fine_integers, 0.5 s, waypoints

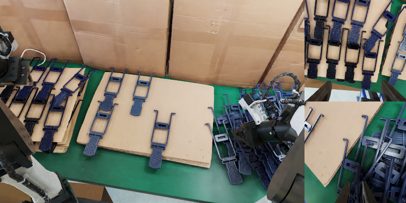R 289 -241 84, 31 52 -79, 55 -78 -30, 20. L 261 422 230, 32 7 -94, 23 -97 1, 76. Camera -111 -32 728, 59 10 -80, 16 -99 0
28859,-24148,8352,-25240,-6791,-6332,2008,26129,42157,22971,-30483,-3558,-5198,7622

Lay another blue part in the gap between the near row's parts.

29366,-24178,7276,-25350,-6759,-6476,2026,26141,42155,22958,-30487,-3560,-5200,7644
